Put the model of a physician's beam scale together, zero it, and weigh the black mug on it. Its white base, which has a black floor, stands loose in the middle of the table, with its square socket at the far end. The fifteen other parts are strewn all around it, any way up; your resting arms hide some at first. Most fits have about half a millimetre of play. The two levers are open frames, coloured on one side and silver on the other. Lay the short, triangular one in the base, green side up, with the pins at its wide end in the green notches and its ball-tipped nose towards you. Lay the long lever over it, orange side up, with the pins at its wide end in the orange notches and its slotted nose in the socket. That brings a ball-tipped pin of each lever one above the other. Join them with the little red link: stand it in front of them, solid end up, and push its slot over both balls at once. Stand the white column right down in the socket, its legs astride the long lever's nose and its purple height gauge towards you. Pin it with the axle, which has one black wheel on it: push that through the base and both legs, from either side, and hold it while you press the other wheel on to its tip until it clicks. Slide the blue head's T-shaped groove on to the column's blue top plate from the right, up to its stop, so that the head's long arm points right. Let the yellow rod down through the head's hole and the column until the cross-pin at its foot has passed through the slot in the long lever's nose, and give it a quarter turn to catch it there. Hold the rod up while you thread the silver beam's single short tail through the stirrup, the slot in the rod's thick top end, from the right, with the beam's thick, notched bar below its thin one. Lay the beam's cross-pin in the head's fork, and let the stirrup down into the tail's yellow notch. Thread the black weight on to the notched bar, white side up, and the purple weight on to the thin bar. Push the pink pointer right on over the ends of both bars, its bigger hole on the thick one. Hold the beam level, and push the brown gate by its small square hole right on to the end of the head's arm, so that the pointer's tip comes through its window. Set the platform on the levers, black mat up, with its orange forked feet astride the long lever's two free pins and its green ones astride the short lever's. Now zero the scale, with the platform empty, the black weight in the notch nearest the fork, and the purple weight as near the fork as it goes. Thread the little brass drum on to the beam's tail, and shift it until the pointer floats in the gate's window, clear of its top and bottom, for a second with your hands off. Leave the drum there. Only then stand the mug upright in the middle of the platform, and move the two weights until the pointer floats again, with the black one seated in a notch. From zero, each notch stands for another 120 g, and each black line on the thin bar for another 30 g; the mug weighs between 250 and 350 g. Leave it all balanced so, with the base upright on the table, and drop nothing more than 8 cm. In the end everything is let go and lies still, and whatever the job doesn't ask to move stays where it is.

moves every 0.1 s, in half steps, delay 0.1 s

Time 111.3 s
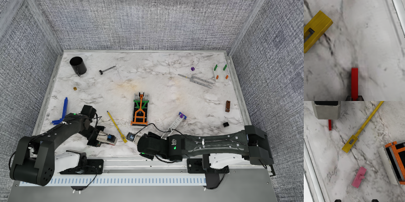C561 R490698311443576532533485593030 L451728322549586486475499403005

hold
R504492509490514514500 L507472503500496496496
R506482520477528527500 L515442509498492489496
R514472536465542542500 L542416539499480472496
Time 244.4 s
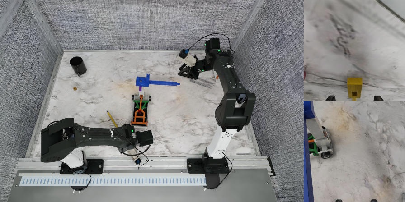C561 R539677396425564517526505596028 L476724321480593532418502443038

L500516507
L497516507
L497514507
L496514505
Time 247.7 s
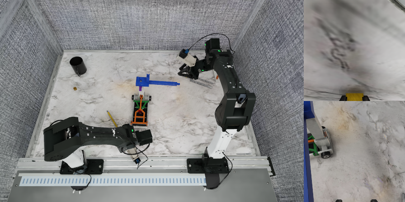C561 R539677396425565517526505596028 L476728323480593532418501443015

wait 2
R482480483502498511500 L493472497499498503490
R465458468503498519500 L486446497499496506490
R443428437507496529500 L491408504501486494490
R426398415511494536500 L495382510504478483490
R412378400514492541500 L498360518507470474490
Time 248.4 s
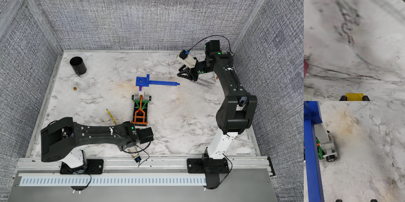C561 R536674391422561517527507596028 L477719323480593532419503442015

R412376400514490541500 L496354524507464470490
R427402413509490537500 L496354527505460468490
R443426430505492530500 L497358525504458466490
R464458459501494521500 L503360531507452460490
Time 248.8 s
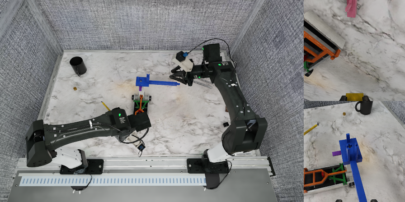C561 R525657376413546518522503598028 L479694330493593536432522430015

R479478478499496513500 L511362536507448452490
R486488490499498510500 L515368545511440443490
R489494490500498507500 L519372552513436435490
R491494489502496506500 L521388555513434432490
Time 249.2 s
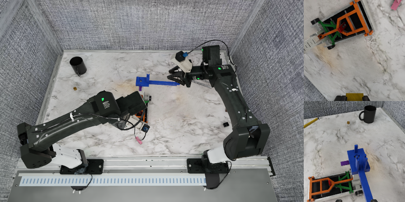C561 R522654373411542518522504597028 L481669337506591542459541418015

R490492488502496506500 L524396559514432429490
R492490488503496505500 L527406561517432427490
R495492492 L533406567519430423490
R498494497 L535408573523428421490
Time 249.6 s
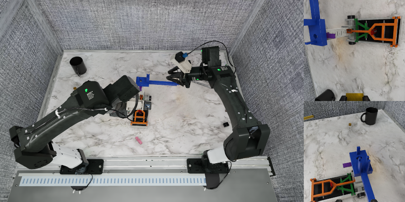C561 R521654372410540517521505598028 L481654345518584551500552415015

L534404578525426417490
L533408581527426416490
L534410583527426416490
L533410584527426416490
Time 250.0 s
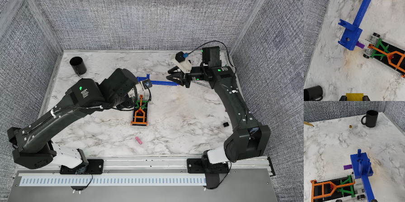C561 R521653372410539517520504598028 L482644353524572566544552427015

L531410585528424415490
L527410583528424415490
L525410579528424415490
L524410575530428417490
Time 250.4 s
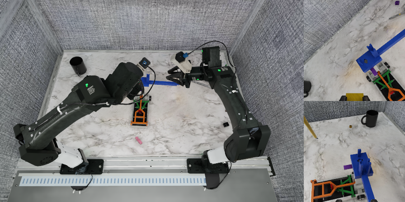C561 R521653372410539517520504598028 L484636361520558579580538453015

L525412572529430419490
L525424560525440429490
L523434554523450440490
L513456535518466458490
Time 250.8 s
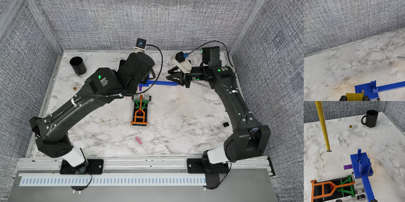C561 R521653372410539517520504598028 L487627370509544589598512484015

L505470518515478471490
L498478508511488481490
L502478506509492485490
L503480505509494487490
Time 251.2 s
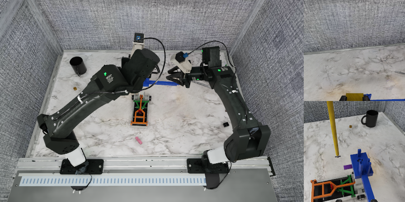C561 R521653372410539517520504598028 L487626372505541591600503494015

L503480505509494487490
L506482506508496490490
L505486504506498491490
L504490502504500495490
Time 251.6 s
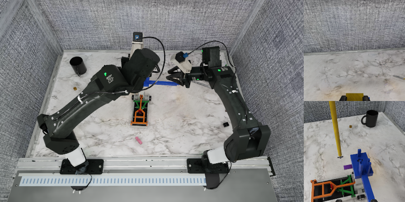C561 R521653372410539517520504598028 L487624372504538592600499496015

L503496501
hold
hold
hold
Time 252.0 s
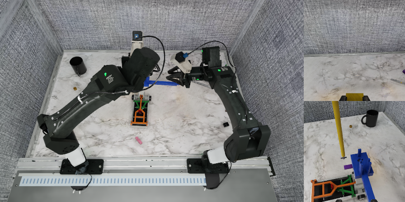C561 R521653372410539517520504598028 L488623372505536593600497496016

hold
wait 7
L501502509
L504502521
L505504530
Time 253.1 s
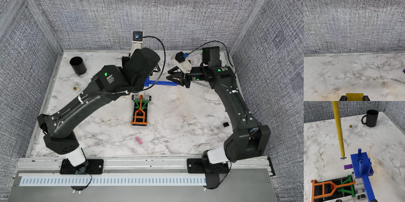C561 R521653372410539517520504598028 L488624373504537593600498496016

L508506538500504500490
L508510545
L512512547
L514520548498502504490
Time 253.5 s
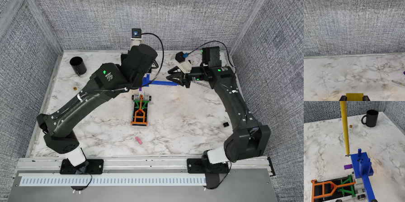C561 R521653372410539517520504598028 L487623376505536593600497495016

L516524547
L513518539
L510506527
L507496519
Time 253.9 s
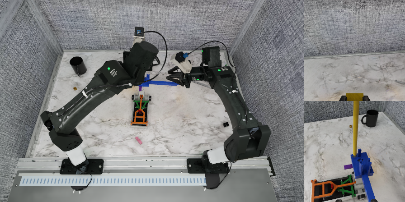C561 R521653372410539517520504598028 L488626380504538592600500495016

L506496517
L506496517
L505496516
L504498514
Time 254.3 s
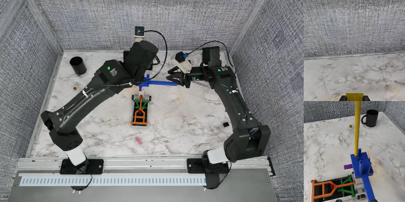C561 R521653372410539517520504598028 L488626381505538592600500495015

L503508512
L499514510
L499514506
L495518503
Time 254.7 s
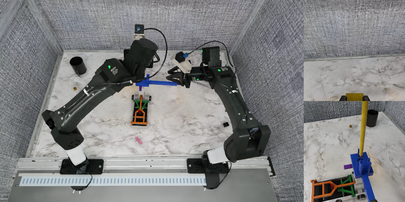C561 R521653372410540517520504598028 L489626383505537593600499495015

L490514499
L489508498
L487500494
L486486490
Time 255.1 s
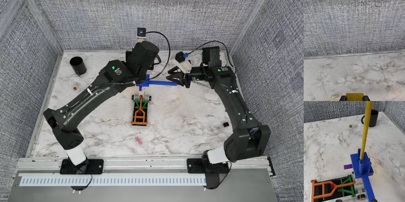C561 R521653372410540517520504598028 L490631385505539592600501495015

L486486490
L486486490
L488488489
L488490489
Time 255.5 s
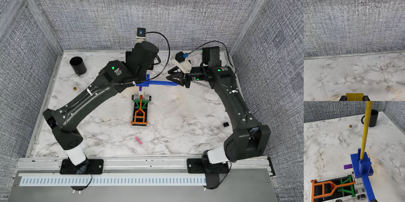C561 R521653372410540517520504598028 L489631385505538592600501495015

L488490489
L489492490
L491494494
L493496493
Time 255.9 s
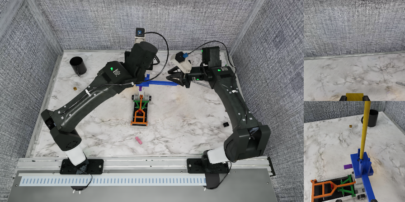C561 R521653372410540517520504598028 L489630384505538592600500494015

L493496493
L491494494
L491494494
L494494494
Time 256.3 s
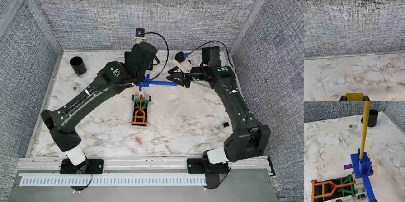C561 R521653372410540517520504598028 L489631384505538592600500494015

L495496496
hold
hold
L500504500
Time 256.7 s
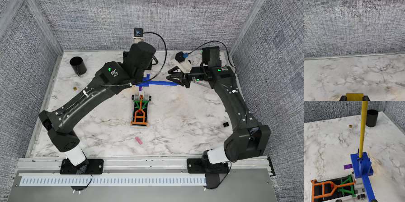C561 R521653372410540517520504598028 L488630383506537593600499494015

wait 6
L500502500
hold
L500504500
L498502501500498500490
L498502501
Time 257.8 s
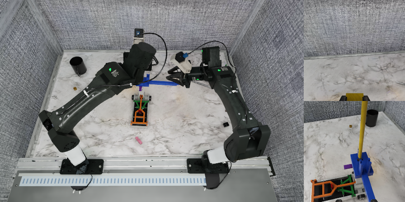C561 R521653372410540517520504598028 L488630383505538592600500494015

hold
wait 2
L498500501
hold
L498502501
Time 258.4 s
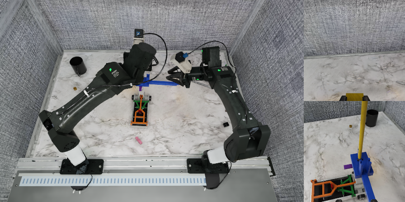C561 R521653372410540517520504598028 L488631384505538592600500495015

hold
hold
L497496499
L497496499
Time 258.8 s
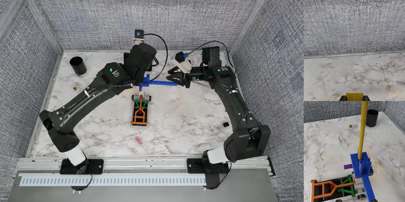C561 R521653372410540517520504598028 L488631384505538592600500495015

L497496499
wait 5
L500502500
L499502503
hold
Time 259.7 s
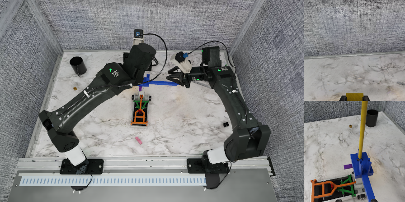C561 R521653372410540517520504598028 L488631384505538593600499495015

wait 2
L499502503
L499504503
L499504503
hold
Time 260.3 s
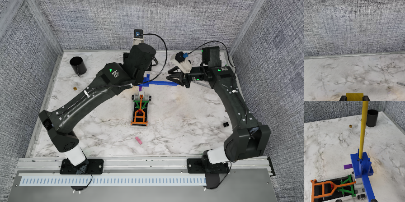C561 R521653372410540517520504598028 L487631384504537593600499496015

L500502500
hold
hold
L502502499
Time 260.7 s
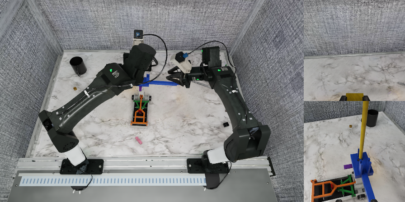C561 R521653372410540517520504598028 L487632384504537593600499496015

hold
L502504499
L502504499
L502504499
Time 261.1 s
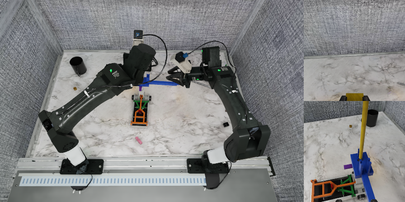C561 R521653372410540517520504598028 L487632384504537593600499496015

L502504499
L502504499
L502506499
L502504499
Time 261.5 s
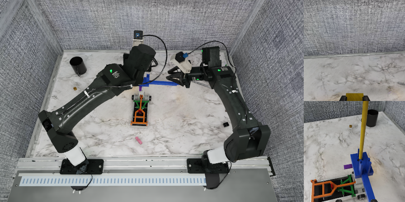C561 R521653372410540517520504598028 L487633384504537593600499496015

L502504499
L502504499
L502504499
L502504499
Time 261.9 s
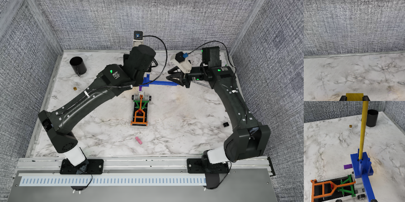C561 R521653372410540517520504598028 L487633384504537593600499496015

hold
hold
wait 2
R508528478491500497500 L502502499
R513558458483500492500 L500504500
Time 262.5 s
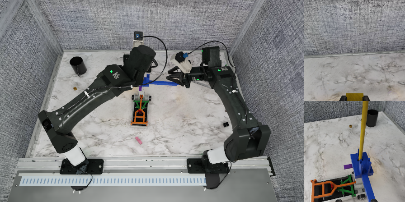C561 R521654372410540517520504598028 L487633384504538593600499496015

R524592434481502486500 L500506500
R532602420485504481500 L500506500
R528604425508500471500 L500504500
R519606438527496464500 L501504502501500497490
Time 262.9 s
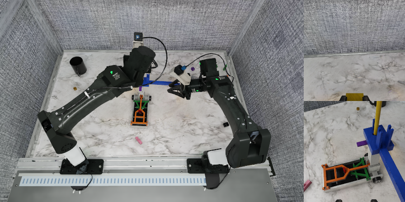C561 R524669362413548512522515597028 L487634384504538593600499495015

R500596467551490457500 L500506500
R486584493571484454500 L498510501
R477554524587484454500 L499514503502500496490
R474534545596486457500 L499518503
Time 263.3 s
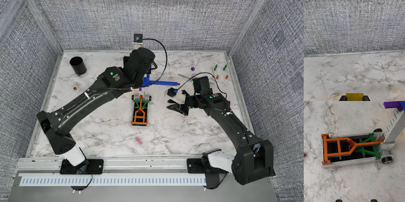C561 R522687352423562515514494599028 L487636384505538593600499495015

R472506556602492463500 L500526504
R471486559605494468500 L500530504
R471462554607500474500 L500534504
R470442550610504479500 L500534504
